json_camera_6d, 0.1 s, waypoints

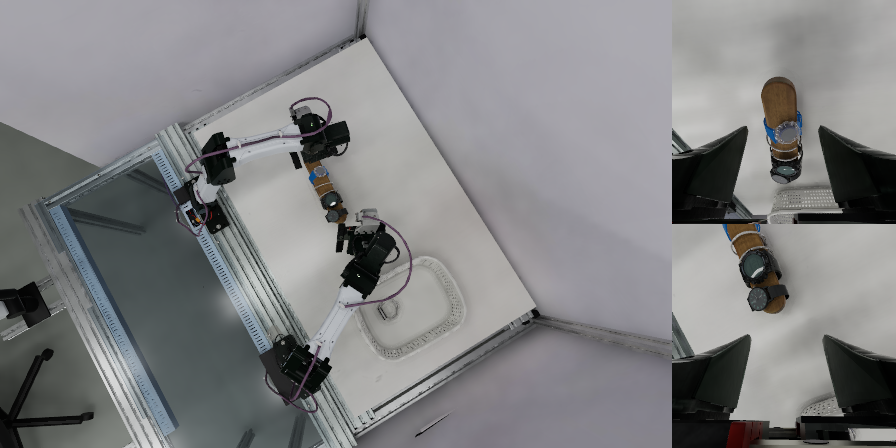R 55 22 1236, -15 -66 73, 99 -4 17, 85. L -70 -207 1299, -12 -10 99, 93 -37 7, 84. Camera 1397, 1 -12 -99
{"right": {"position": [0.055, 0.022, 1.236], "rotation": [0.080, -0.748, -0.659, 0.985, -0.042, 0.167], "gripper": 0.085}, "left": {"position": [-0.070, -0.207, 1.299], "rotation": [-0.358, -0.923, -0.140, 0.926, -0.370, 0.069], "gripper": 0.084}}

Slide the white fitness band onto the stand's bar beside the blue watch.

{"right": {"position": [0.076, 0.073, 1.236], "rotation": [0.217, -0.777, -0.591, 0.976, 0.155, 0.154], "gripper": 0.085}, "left": {"position": [-0.071, -0.209, 1.298], "rotation": [-0.360, -0.921, -0.149, 0.926, -0.372, 0.067], "gripper": 0.085}}
